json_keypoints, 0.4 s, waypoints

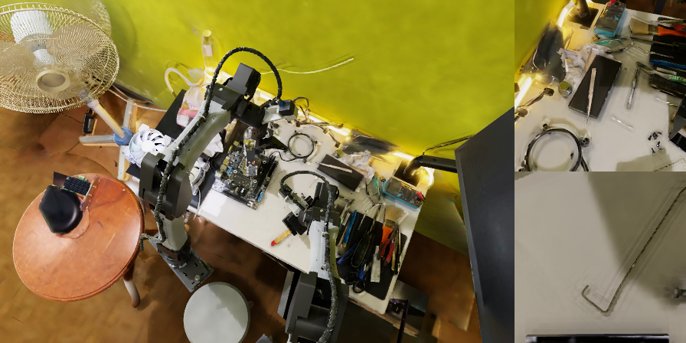R 353 72 14, 1 43 -90, 100 -1 0, 76. L 445 229 237, 50 -67 -55, -80 -60 0, 93. Camera 102 -20 1020, 24 26 -93, 73 -68 0
{"right": {"points": [352.4, 20.5, 122.6, 304.8, 72.6, 14.3, 401.2, 71.2, 14.1]}, "left": {"points": [385.2, 309.5, 302.9, 399.5, 195.4, 236.9, 489.9, 262.5, 236.5]}}

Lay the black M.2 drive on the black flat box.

{"right": {"points": [350.6, 18.6, 152.7, 311.0, 73.8, 43.5, 403.4, 73.1, 48.9]}, "left": {"points": [385.5, 309.5, 303.2, 399.1, 195.3, 237.0, 490.2, 262.5, 236.6]}}
